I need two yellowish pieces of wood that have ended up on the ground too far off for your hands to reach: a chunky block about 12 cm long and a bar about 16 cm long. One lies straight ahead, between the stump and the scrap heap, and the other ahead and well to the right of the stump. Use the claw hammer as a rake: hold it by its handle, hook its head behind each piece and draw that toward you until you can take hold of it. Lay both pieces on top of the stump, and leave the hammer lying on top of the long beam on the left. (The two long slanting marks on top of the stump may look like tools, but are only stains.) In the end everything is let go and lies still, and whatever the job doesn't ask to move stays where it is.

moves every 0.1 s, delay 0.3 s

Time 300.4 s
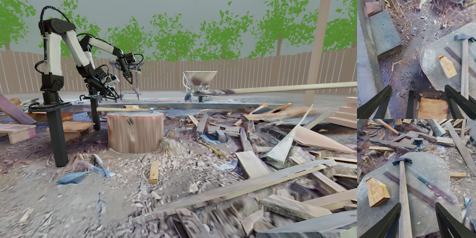C513 R404530515578562506504505400061 L404508596533594503522496403093

R519503474509510510505
R519504474510510510505
R519502477510509510500
R521500479511510509500
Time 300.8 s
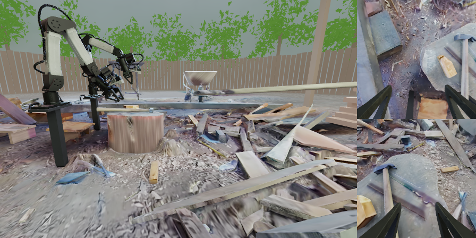C513 R412531505574567497487510401063 L404508596533594503522496403093

R523499481512510509500
R524496485513509508500
R526497484513510508500
R525500483512510509500
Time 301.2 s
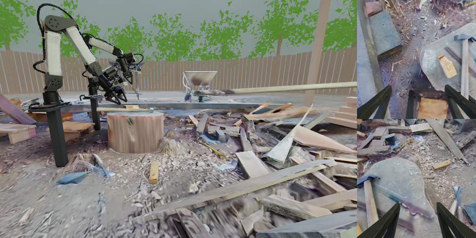C513 R420533493568573489470513406065 L404508596533594503522496403093

R524503484511509509500
R523506483511509510500
R523508481511510511500
R522507483511510510500
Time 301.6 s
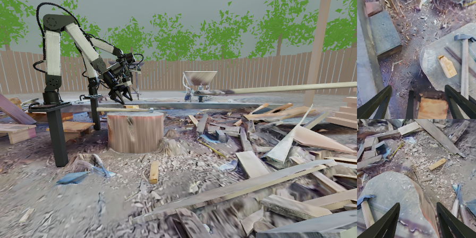C513 R430531484563577485454520414065 L404508596533594503522496403093

R524506482511510510505
R523507481511510510505
R522507482511510510500
R522507480512511510500
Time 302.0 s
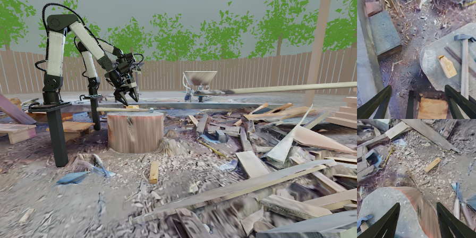C513 R439532475555582481440523423067 L404508596533594503522496403093

R522508480512511510500
R521508482512510510500
R520508481512511510500
R520509481512512510500
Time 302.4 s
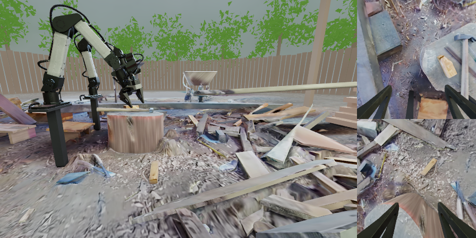C513 R449533465547586479428524435069 L404508596533594503522496403093

R519509483512511510500
R518515482513512511500
R517520482513513511500
R515522485513512511500
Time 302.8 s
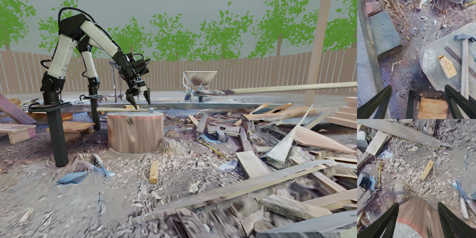C513 R459534455539589478417524449069 L404508596533594503522496403093

R510530488512512511500
R507536491512511510500
R508542492513511510500
R503532498511508508500
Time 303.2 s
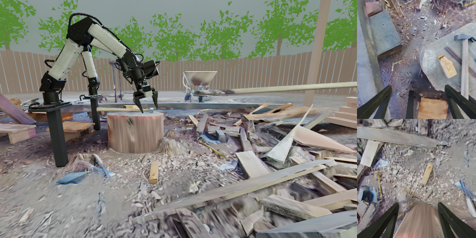C513 R467538446530593479409522464069 L404508596533594503522496403093

R501533501510507507500
R498536505510506506500
R502544505510506505500
R499538505509505505500
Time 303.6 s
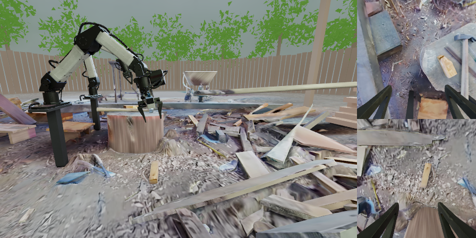C513 R470549441522596481405517475069 L404508596533594503522496403093

R500539505509505504500
R503537506508505501500
R506543507509505501500
R503537507508504501500
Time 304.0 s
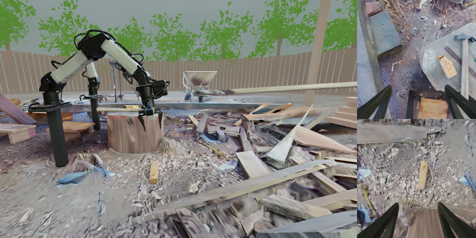C513 R469561441515597483402512482069 L404508596533594503522496403093

R505538506508504500500
R506538506508505499500
R510541506508505499500
R507536506508504499500
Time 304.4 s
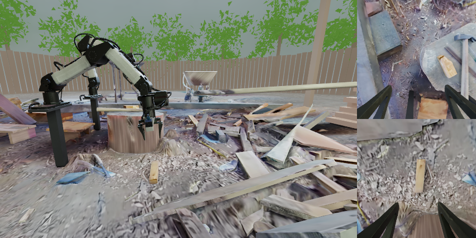C513 R468573441510598484401508486069 L404508596533594503522496403093

R504533507508504500500
R504527507508503500500
R506525507507503499500
R503523507507503500500
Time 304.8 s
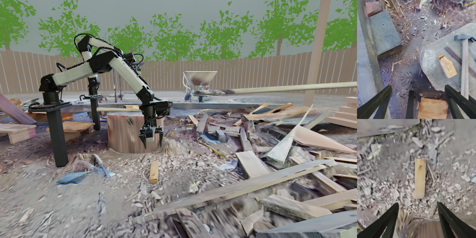C513 R469584440509598485401508491069 L404508596533594503522496403093

R500522507507502500500
R501519507507502500500
R501517507507501500500
R502515507507501500500
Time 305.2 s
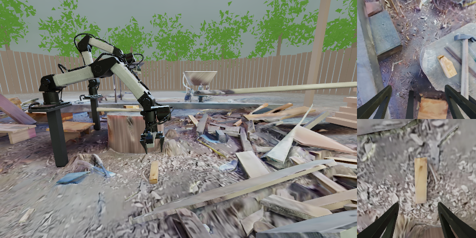C513 R471589440509599486401509494069 L404508596533594503522496403093

R501515507507501500500
R500516507507501500500
R499514507507501501500
R499512507507501501500
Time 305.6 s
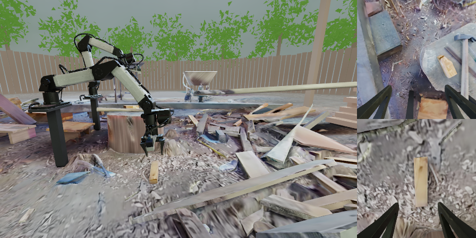C513 R471592440510599486401509496069 L404508596533594503522496403093

R499509507506500500500
R497507508506500501500
R496507508506500501500
R496507508506500501500
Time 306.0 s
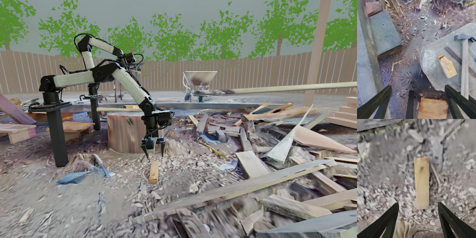C513 R472594440510599487401510497069 L404508596533594503522496403093

R496507507506500501500
R496507505504500501500
R497505502
R499502501
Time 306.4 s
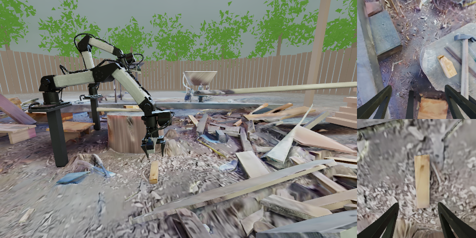C513 R472594441510599490401510497069 L404508596533594503522496403093

hold
hold
hold
hold
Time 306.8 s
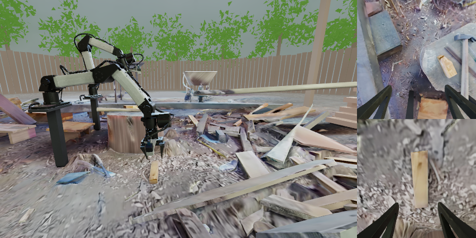C513 R471596442509599492400509497069 L404508596533594503522496403093

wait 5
R500507496500498500500
R499514494500496500500
R497522491500495500500
R494527489500493501500
R497529492500494500500
R502528496500494499500
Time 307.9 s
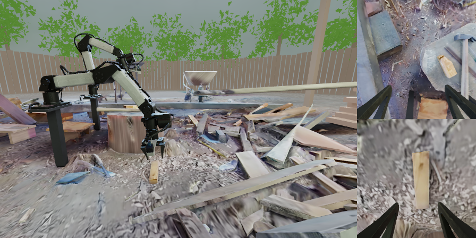C513 R471598441509599492400509497069 L404508596533594503522496403093

R505525499500495498500
R505522501500496498500
R503518501500496499500
R503515501500496499500
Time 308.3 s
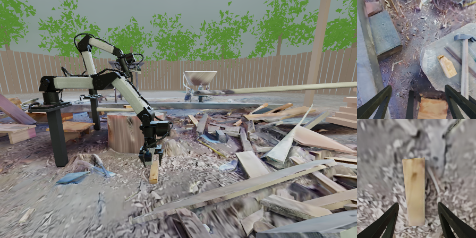C513 R469608438508599492400507495069 L404508596533594503522495403093

R502511501500496499486
R500508501500497500486
R499505501500497500460
R500504501500497500460
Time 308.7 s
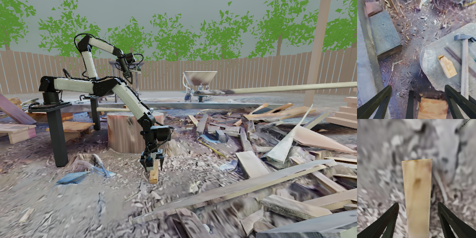C513 R470612438510599492401509494064 L404508596533594503522496403093

R499503501501497500460
R499503501501497500461
R499503501500497500461
R499503501500497500461
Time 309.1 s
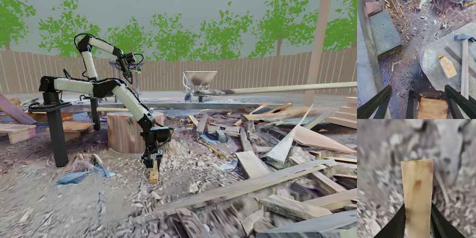C513 R470613438510599492401509494039 L404508596533594503522496403093

R499479501
R498455501
R498432502
R510410500
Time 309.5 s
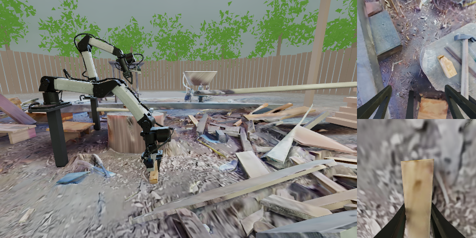C513 R470613438510599492401510493039 L404508596533594503522495403093

R525419499500499493490
R524439499500500494490
R511466500
R498483501
